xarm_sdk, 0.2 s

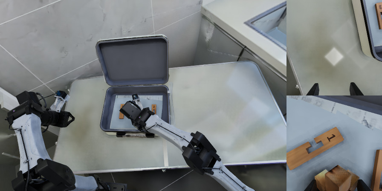R 385 160 45, 55 15 -82, 28 -96 2, 55. L 284 472 205, 37 -7 -93, -18 -98 1, 43. Camera 18 -3 874, 50 17 -85, 9 -99 -14
right.set_servo_cartesian([384.8, 160.0, 45.0, 178.6, -34.7, 17.3])
right.set_gripper_position(496)
left.set_servo_cartesian([284.3, 471.8, 205.0, 179.7, -21.9, -10.3])
left.set_gripper_position(386)

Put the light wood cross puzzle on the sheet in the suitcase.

right.set_servo_cartesian([381.7, 163.9, 40.0, 178.7, -35.3, 17.6])
right.set_gripper_position(331)
left.set_servo_cartesian([284.2, 471.9, 205.0, 179.7, -21.9, -10.3])
left.set_gripper_position(394)
